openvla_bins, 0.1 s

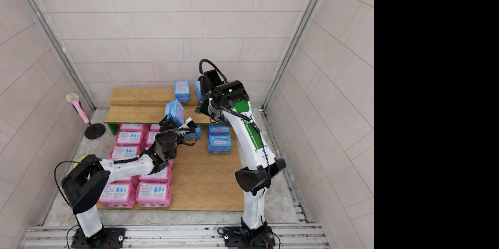R 108 -38 726, 5 18 98, -89 -43 12, 92. L -63 -22 811, 3 -75 66, -48 -59 -65, 72. Camera 860, -1 -64 -77

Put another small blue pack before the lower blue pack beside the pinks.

122 130 125 128 125 120 254 136 135 126 128 121 133 82
